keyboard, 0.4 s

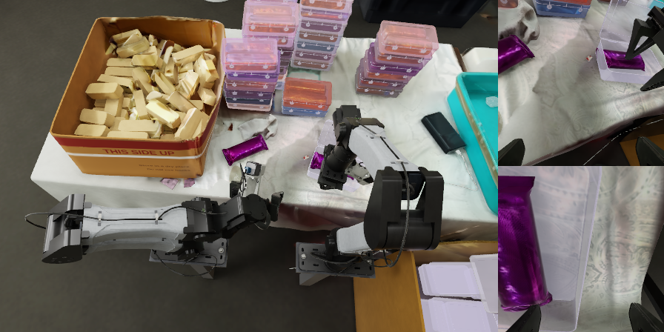R 233 782 374, -8 100 2, -28 0 -96, 74. L 50 738 309, 53 51 68, 85 -30 -45, 92. Camera 839, 1 89 46, 100 -1 0

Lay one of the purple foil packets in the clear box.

R> d6 f22 w12
